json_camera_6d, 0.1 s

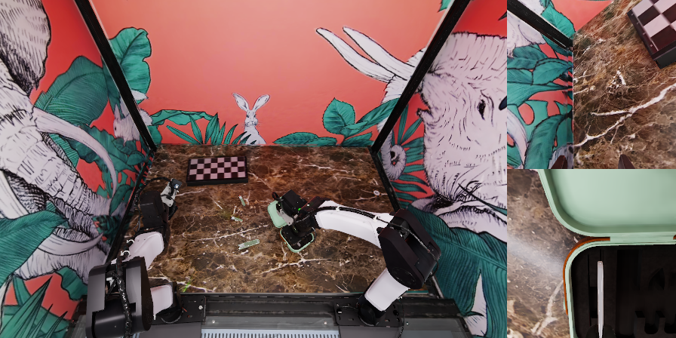R 145 247 868, -9 52 85, 84 -42 35, 2. L -341 99 877, -28 -39 88, 76 48 45, 33. Camera 880, 1 -63 -78
{"right": {"position": [0.145, 0.247, 0.868], "rotation": [-0.536, -0.742, 0.403, 0.839, -0.419, 0.346], "gripper": 0.002}, "left": {"position": [-0.341, 0.099, 0.877], "rotation": [0.591, -0.790, -0.163, 0.758, 0.475, 0.446], "gripper": 0.033}}

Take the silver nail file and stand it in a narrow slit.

{"right": {"position": [0.145, 0.247, 0.868], "rotation": [-0.536, -0.742, 0.402, 0.839, -0.419, 0.347], "gripper": 0.000}, "left": {"position": [-0.341, 0.097, 0.875], "rotation": [0.587, -0.792, -0.167, 0.760, 0.469, 0.449], "gripper": 0.034}}
